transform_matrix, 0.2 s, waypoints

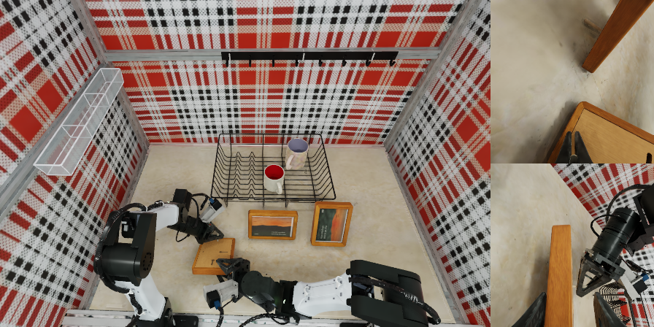R 148 145 109, 50 79 -35, 59 -1 81, 46. L 282 166 41, 3 -75 -66, -70 -49 52, 5. Camera -91 42 887, 64 4 -77, 4 -100 -2
right matrix: -0.640 0.586 0.498 0.148 0.608 -0.011 0.794 0.145 0.471 0.810 -0.349 0.109; gripper: 0.046
left matrix: 0.712 -0.702 0.031 0.282 -0.446 -0.485 -0.752 0.166 0.543 0.521 -0.658 0.041; gripper: 0.005

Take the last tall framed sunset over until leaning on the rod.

right matrix: -0.640 0.586 0.498 0.149 0.625 0.019 0.781 0.142 0.448 0.810 -0.378 0.097
left matrix: 0.725 -0.689 0.015 0.278 -0.444 -0.484 -0.754 0.166 0.527 0.539 -0.657 0.040; gripper: 0.000
